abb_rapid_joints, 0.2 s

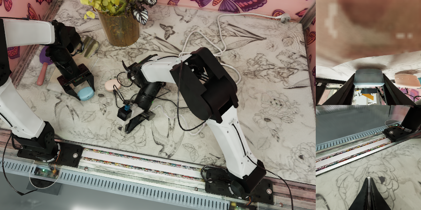R joints 53 134 90 -64 -53 -111, 115 69 13, -76 34 -56, 42 91 -1, 7. L joints 0 101 57 -62 17 -46, 221 255 22, -26 -30 -92, 74 -67 1, 57. Camera -102 -69 700, 43 7 -90, 17 -98 0
T_ROB_R: MoveAbsJ [52.6,134.0,89.6,-63.7,-52.7,-111.2], vmax, fine, tool0;
T_ROB_R: g_MoveTo 7.3;
T_ROB_L: MoveAbsJ [-0.1,100.9,56.6,-62.4,16.8,-45.7], vmax, fine, tool0;
T_ROB_L: g_MoveTo 57.5;

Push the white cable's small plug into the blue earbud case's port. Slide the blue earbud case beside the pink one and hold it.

T_ROB_R: MoveAbsJ [52.4,132.1,89.2,-64.1,-51.9,-110.3], vmax, fine, tool0;
T_ROB_R: g_MoveTo 0.0;
T_ROB_L: MoveAbsJ [-0.9,99.5,57.0,-63.6,18.0,-48.2], vmax, fine, tool0;
T_ROB_L: g_MoveTo 17.3;
